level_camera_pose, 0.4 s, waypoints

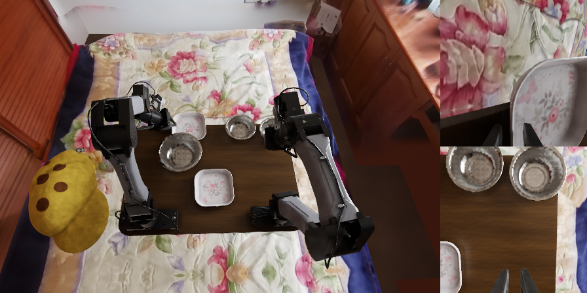R 191 688 399, 0 93 38, 100 -1 3, 13. L -197 867 584, 51 82 25, 84 -54 8, 21. Camera 890, 1 87 48, 100 -1 0
R548672350500593538600499503013 L451717396551582525584446508021

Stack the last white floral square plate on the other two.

R548672350500593537600499503013 L451717396551582525584446508000
